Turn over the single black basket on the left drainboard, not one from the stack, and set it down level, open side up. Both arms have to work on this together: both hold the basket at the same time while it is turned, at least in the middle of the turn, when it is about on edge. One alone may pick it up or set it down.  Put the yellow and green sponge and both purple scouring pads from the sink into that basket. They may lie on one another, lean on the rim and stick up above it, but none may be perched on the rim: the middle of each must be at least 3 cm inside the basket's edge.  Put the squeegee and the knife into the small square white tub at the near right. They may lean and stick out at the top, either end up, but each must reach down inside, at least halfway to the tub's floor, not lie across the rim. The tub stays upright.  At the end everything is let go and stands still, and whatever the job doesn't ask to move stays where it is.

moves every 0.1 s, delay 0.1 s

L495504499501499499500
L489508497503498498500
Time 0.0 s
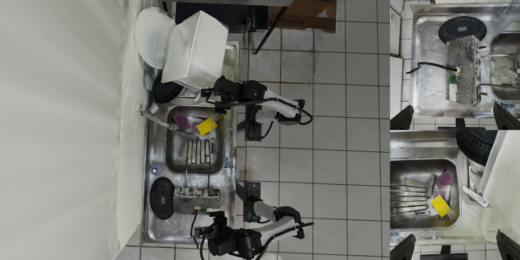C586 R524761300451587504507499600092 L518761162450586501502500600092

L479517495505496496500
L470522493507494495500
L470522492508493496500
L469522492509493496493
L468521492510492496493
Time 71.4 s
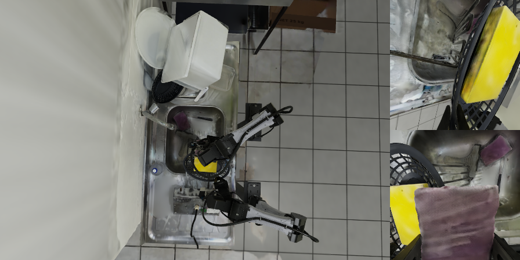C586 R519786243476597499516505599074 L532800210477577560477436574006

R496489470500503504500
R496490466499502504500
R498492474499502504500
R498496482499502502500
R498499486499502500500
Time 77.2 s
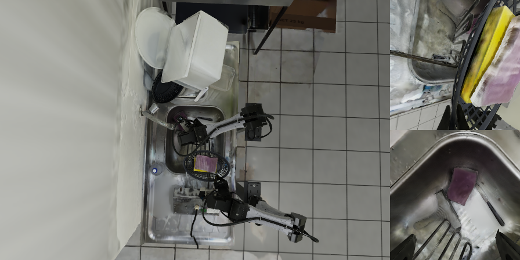C586 R493822273469590529571502570090 L532800210477577560477436574006

R500534519505513500500
R496535518505513502500
R495542519506514501500
R501534518505512499500
R500527517505511500500
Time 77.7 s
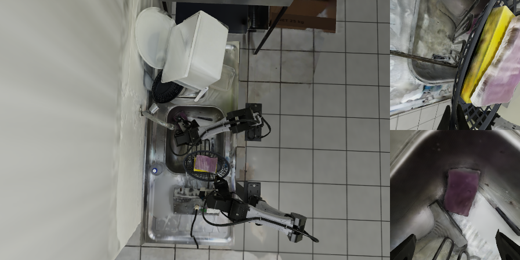C586 R490837275473589536579500561090 L532800210477577560477436574006

R496520516504510503500
R495521515504510503500
R496518514504509502500
R495513513504508502500
R493509512504507503500
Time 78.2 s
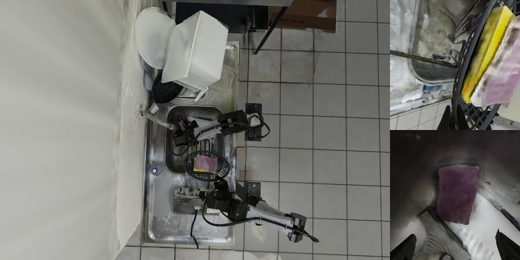C586 R489847277477589540584498554090 L532800210477577560477436574006

R494504511503506504500
R495504511503505503500
R496505512503505503500
R496507512504505502500
R496508512504506502500
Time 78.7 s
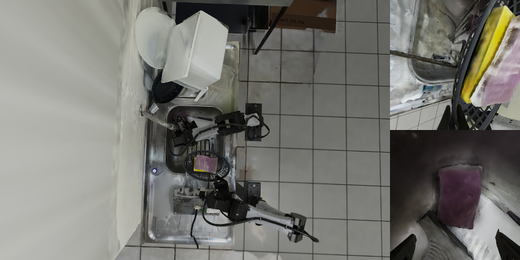C586 R488850278477588541586498551090 L532800210477577560477436574006

R496505511503505502500
R497502511503505502500
R497499511503504503500
R497499511503504503500
R499500511503503502500
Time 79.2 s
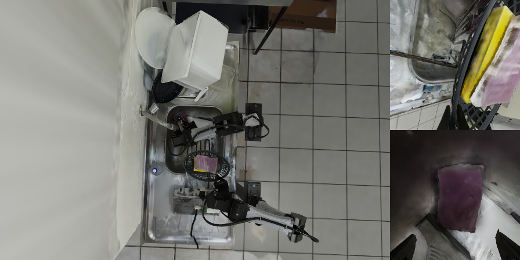C586 R487852278477588542587498550090 L532800210477577560477436574006

R499500511503503502500
R500500509502503501500
R502501506
R503502503
R503502501
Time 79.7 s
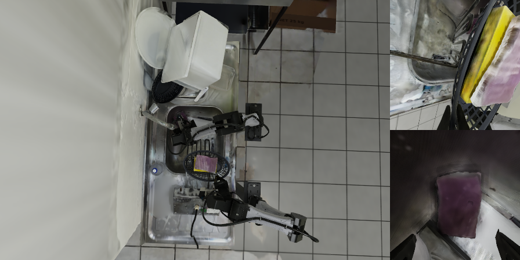C586 R486851280476586545588500547090 L532800210477577560477436574006

R503502500
R503502500
R503502500
R503502500
R502502500
R501501500
hold
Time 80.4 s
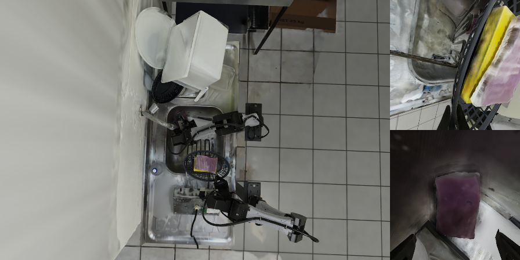C586 R486852281477586545588499547090 L532800210477577560477436574006

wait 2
R500505502
R499509505
R498518510
R497523513
R498522512501499498500
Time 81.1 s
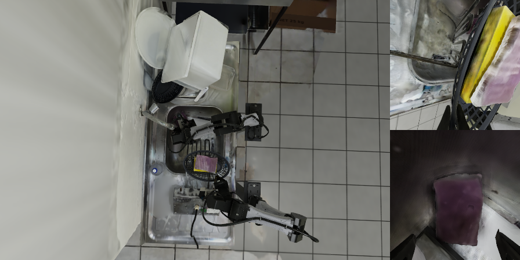C586 R485856283476586545589501545090 L532800210477577560477436574006

R499518509501498498500
R498514506501497499500
R497511506501497499500
R498510506501497498500
R498508505501498498500
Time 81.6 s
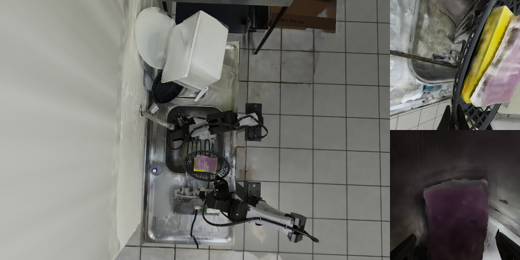C586 R484862286477586546590501544090 L532800210477577560477436574006

R497507504
R495506503
R493505503
R493502502
R493500501
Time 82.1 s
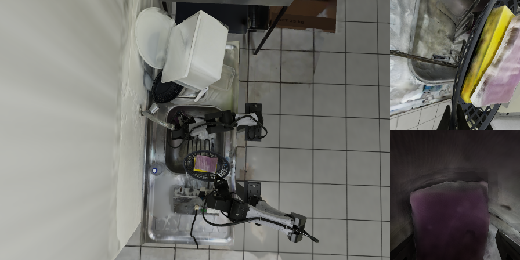C586 R485866288479586546590499544090 L532800210477577560477436574006

R493499500
R493499500500497501495
R493499500500498501495
R495499500500498500491
R496499500500498500491
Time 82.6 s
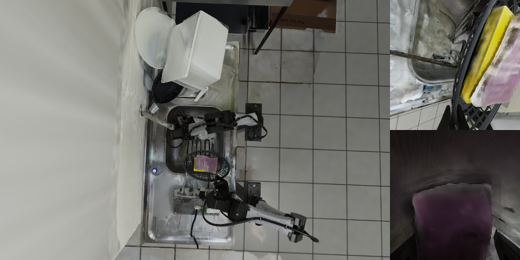C586 R484866288477586546589499545084 L532800210477577560477436574006

R496499499500499500491
R496498499499499500491
R496498499499500501491
R498498499499500501491
R498499498499500501491
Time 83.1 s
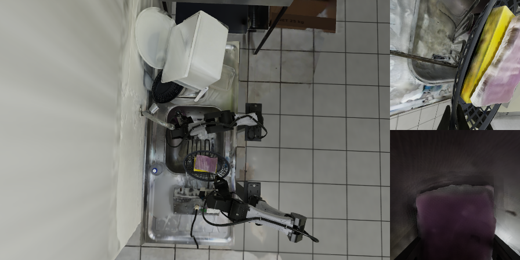C586 R484867289477586546589499546072 L532800210477577560477436574006

R499499498499500500491
R499499499500500500495
R499498499500500501495
R500499499500500500495
R500499499500500500506
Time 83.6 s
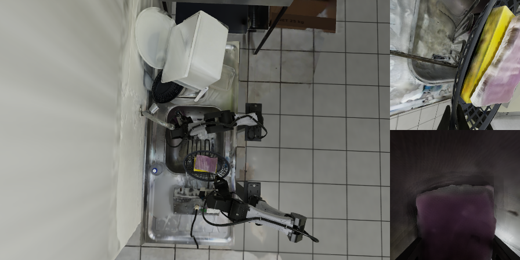C586 R483867288477586546589499546070 L532800210477577560477436574006

R500493499
R500486499
R502468496
R501450492
R502431487499499506500
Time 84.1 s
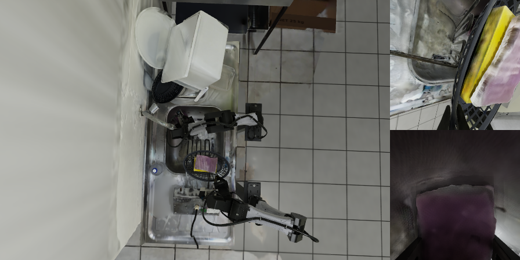C586 R487863289483587546588493546070 L532800210477577560477436574006

R505424481498497507500
R514427477497492505500
R523434478497488503500
R528438480496485500500
R529439480496482499500
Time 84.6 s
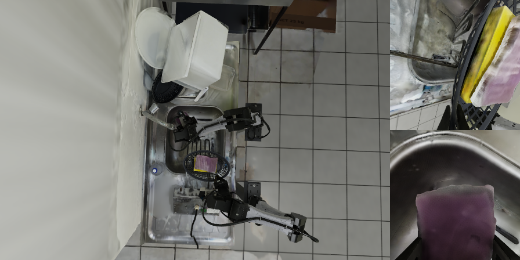C586 R491836283475587542585499553070 L532800210477577560477436574006

R527439479496480499500
R527439479496478499500
R526439479495478498500
R522436479495477499500
R516432477494477502500
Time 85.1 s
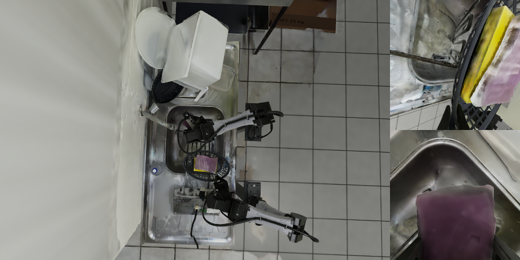C586 R503811277471590532570497571070 L532800210477577560477436574006

R516430476494477503500
R518435468494477502500
R518440460493476501500
R515457454494480502500
R512472453494484502500
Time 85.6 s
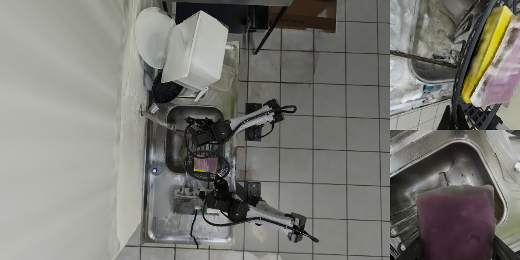C586 R510786267465592518548501588070 L532800210477577560477436574006

R512482453495487501500
R508489468497492500500
R506495467497495500500
R507499464497496499500
R508498456497495499500
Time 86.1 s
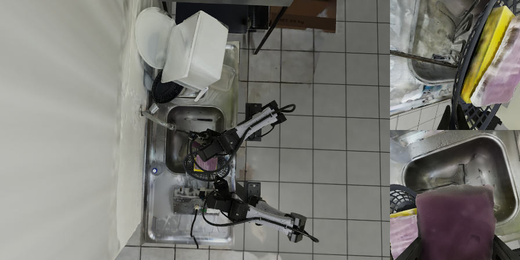C586 R514779251463592508532505595070 L532800210477577560477436574006

R506498468497497500500
R506499468497498500500
R506499466497498500500
R507500461497497500500
R506501471
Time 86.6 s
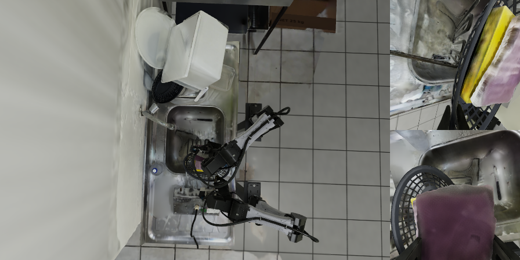C586 R517779236463593503524506597070 L532800210477577560477436574006

R505505479498499500500
R503508484
R502511485
R503514487
R504516490
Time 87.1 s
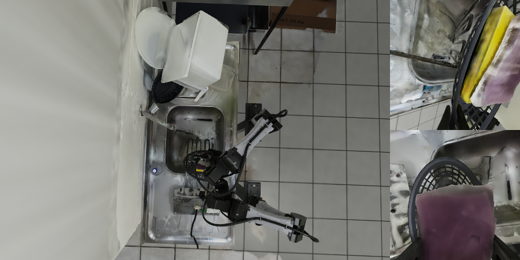C586 R517780228462593500521509597070 L532800210477577560477436574006

R504516492
R504516494
R503516496
R503516497
R503514498
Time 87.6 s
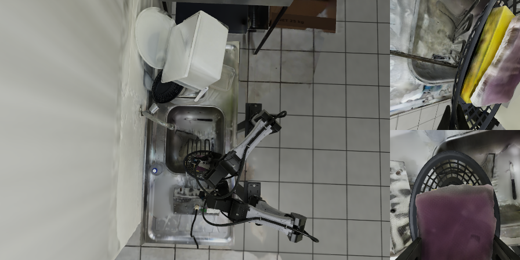C586 R518784226463593499521509597070 L532800210477577560477436574006

R504512498502500499517
R504509499501500499517
R503508499501500499509
R503508499
R503507499
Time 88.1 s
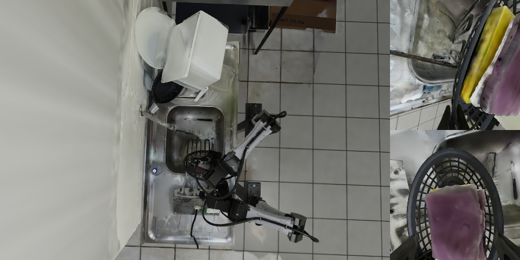C586 R518786225463593500521509597086 L532800210477577560477436574006

R503505499
R502503500
hold
hold
hold
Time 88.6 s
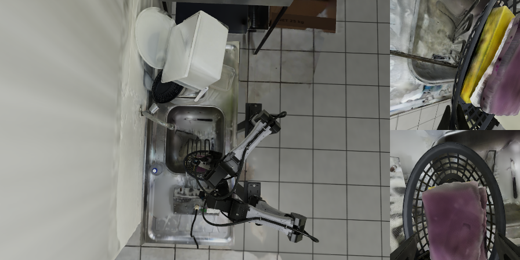C586 R518787225464593500521508597086 L532800210477577560477436574006

hold
R500493502
R500487503
R499479516501500500495
R496472526500500500500
R495475524
R494478531498499500491
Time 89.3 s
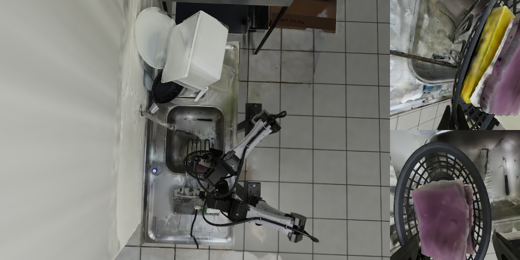C586 R519785230467594505523503597082 L532800210477577560477436574006

R497482536498498499495
R498485543498498498500
R502490532499496498500
R504496531500495497491 L499496498
R504499535501495495495 L497493496501500500496
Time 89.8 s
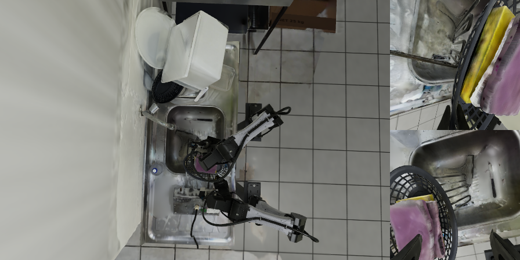C586 R517782245469595505525503597072 L533800210478577560477436574006

R502499543501497495492 L496489495
R503497531500496497495 L493488496
R503503528500495496491 L490479491503499503496
R503510531500495494491 L488473485504499503496
R500515537501496493493 L484466482505499504496
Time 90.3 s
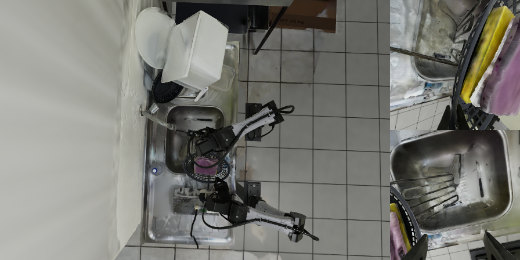C586 R516784258474596508526499596060 L532797207478577560474437573006

R500508525500496496500 L487473489504501505496
R500513519500495497492 L485477484503500505496
R498521518500496496495 L482480476503497504496
R499529523500497494500 L476478469503495505496
R500520517500497495500 L482482479502498505496
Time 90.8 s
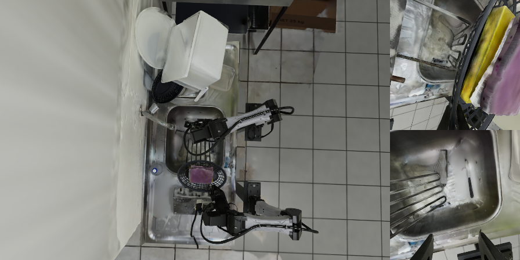C586 R514794270482598512527493596050 L525788196472575560470434569006

R499523515500496494495 L482488478502498506496
R496529514500497494495 L480492473501496505496
R496538518501498491494 L476494465501493505496
R500529514501498492500 L482494475501496504496
R499528514501497493492 L482496475500496504496
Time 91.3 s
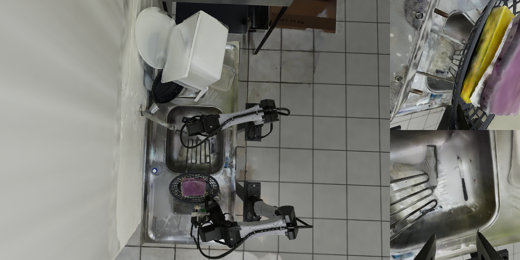C586 R513806276489598514526489596042 L518787184464574557466433566006

R497530516501497494493 L478497471500494504496
R496537520502498492500 L475499464500492504496
R499529516502498493500 L479498473500494504496
R499529515502498493495 L479497473499494505496
R498531515502498494495 L477497469499493505496
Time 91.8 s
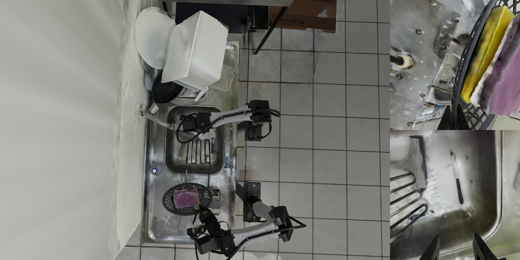C586 R511817281495599516525486596035 L512788174458574553461433563006

R499539518503499492500 L473498462499491505496
R502530515502499492500 L479499471499494504496
R502530513502499493500 L480499471499494504496
R499532512502498495500 L477499467498492504496
R501540513503499493500 L473500460498490504496
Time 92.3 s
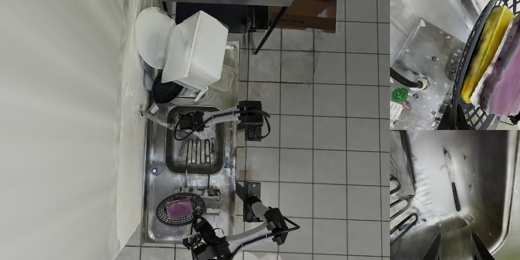C586 R510830285501598519524481595031 L504790163451573547458432560006

R504532511502499492500 L480500469499492503496
R504529510502499493500 L481501468499492502496
R502528508502499495500 L478500465499491502496
R503533508502499494500 L474501458498489503496
R505526508502499494500 L481501467499490502496
